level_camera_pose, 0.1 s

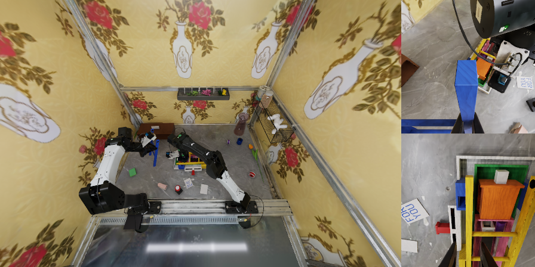R -120 776 415, 0 100 0, -3 0 100, 27. L -300 641 426, 63 67 38, 53 -1 -85, 10. Camera 893, 0 76 65, 100 1 0
R470694354500600500497500600027 L425660357563567538553499415010

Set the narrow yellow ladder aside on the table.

R470694354500600499496501600026 L425660356563567539553500415000
